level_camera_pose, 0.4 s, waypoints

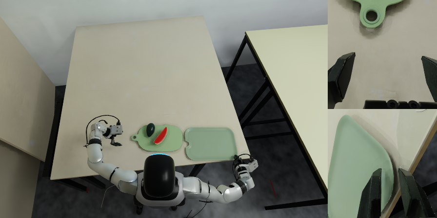R 442 1133 324, 5 57 82, 39 74 -54, 20. L -239 1071 421, 57 82 1, 5 -2 -100, 81. Camera 1154, 1 87 50, 100 -1 0
R611783331505557582539574446020 L440768355557582501505498400081

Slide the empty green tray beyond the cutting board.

R610784331505558581539573445000 L440768355557582501505498400082
